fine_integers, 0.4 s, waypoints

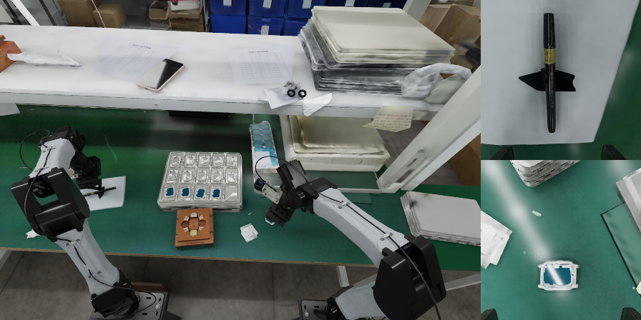R 294 -128 751, 26 28 -92, 87 -47 11, 84. L 382 529 721, 11 5 -99, 92 38 13, 60. Camera -69 -8 1466, 62 1 -79, 4 -100 2
29365,-12794,75079,-25487,-15514,-5751,8388,38233,52944,72055,17075,25542,1672,5986

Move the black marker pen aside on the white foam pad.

29160,-13144,74184,-25682,-15454,-5451,8456,38026,53252,72353,17022,25607,1926,6076
